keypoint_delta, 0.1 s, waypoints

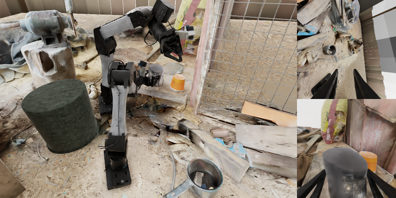R 29 529 979, 73 -3 68, 68 -2 -74, 94. L 115 258 617, 49 41 -77, -10 -85 -51, 37. Camera 695, 0 59 80, 100 0 0

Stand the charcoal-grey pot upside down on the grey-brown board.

R500504533489479497484473522 L499500500503504502501497498
